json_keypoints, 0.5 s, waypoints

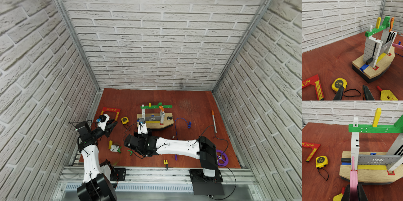R 239 100 203, 90 7 -43, 10 -99 3, 10. L 267 287 209, 75 -63 -22, -64 -77 0, 26. Camera -107 56 915, 62 -1 -79, 1 -100 2
{"right": {"points": [131.3, 91.1, 254.7, 237.8, 115.0, 202.6, 240.7, 85.0, 203.6]}, "left": {"points": [177.7, 361.8, 235.6, 252.7, 269.0, 209.2, 282.3, 304.4, 209.0]}}

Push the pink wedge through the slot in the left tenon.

{"right": {"points": [188.7, 95.0, 283.1, 291.0, 112.0, 221.9, 292.5, 92.1, 222.2]}, "left": {"points": [177.6, 361.7, 235.9, 252.6, 268.8, 209.4, 282.2, 304.3, 209.3]}}
